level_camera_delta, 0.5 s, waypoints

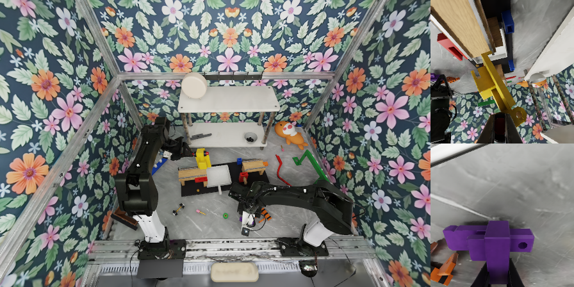R 157 875 271, 0 100 2, -96 0 29, 17. L -116 688 490, 65 74 15, 0 -19 98, 13. Camera 908, 0 78 63, 100 0 0

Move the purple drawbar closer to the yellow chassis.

R500513500500500500483 L500500501500500500487
